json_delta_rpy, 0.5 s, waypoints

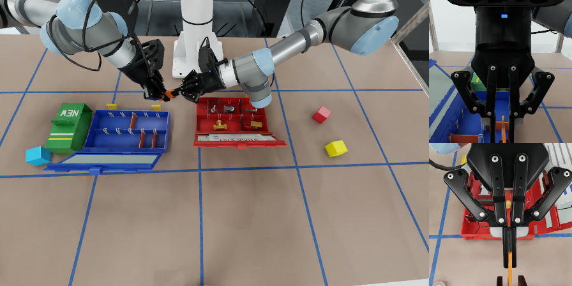R 378 -118 187, 0 42 -91, 100 -1 0, 21. L 377 -79 202, 0 -91 -42, -100 1 0, 3. Camera 803 7 704, -41 7 -91, 5 100 5

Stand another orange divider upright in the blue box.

{"right": {"position": {"x": -0.4, "y": 0.7, "z": -0.8}, "rotation": {"roll": -0.4, "pitch": 0.0, "yaw": 0.0}, "grip": 0.00}, "left": {"position": {"x": -0.1, "y": -0.1, "z": 0.1}, "rotation": {"roll": 0.0, "pitch": 0.1, "yaw": 0.1}, "grip": 0.00}}
